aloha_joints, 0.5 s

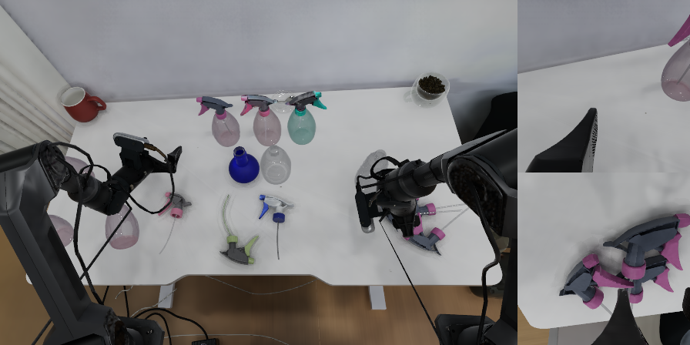R joints 24 122 -45 -56 30 -14, 290 -271 88, 16 -38 -91, 99 7 15, 48. L joints 20 138 -54 40 -59 -7, 478 332 125, 86 -31 -41, -33 -94 2, 99. Camera 2 -1 850, 47 9 -88, 0 -100 -10
[0.344, 2.413, -0.941, 0.698, -1.028, -0.126, 0.99, 0.414, 2.133, -0.787, -0.985, 0.518, -0.242, 0.48]

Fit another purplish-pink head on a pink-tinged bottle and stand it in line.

[0.470, 2.344, -0.830, 0.618, -1.056, -0.086, 1.00, 0.426, 2.135, -0.783, -1.004, 0.523, -0.210, 0.47]
